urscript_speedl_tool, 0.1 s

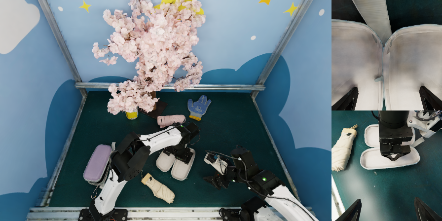R 215 772 288, -60 72 36, 51 0 86, 79. L 86 860 388, 4 100 0, 88 -3 -47, 89. Camera 891, 2 78 63, 100 -3 0

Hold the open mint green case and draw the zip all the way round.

speedl(in_tool([0.000, 0.000, 0.000, 0.00, 0.00, 0.00]), a=5) # right
rq_move(30) # right
speedl(in_tool([-0.001, 0.005, 0.015, 0.04, 0.00, 0.00]), a=5) # left
rq_move(4) # left
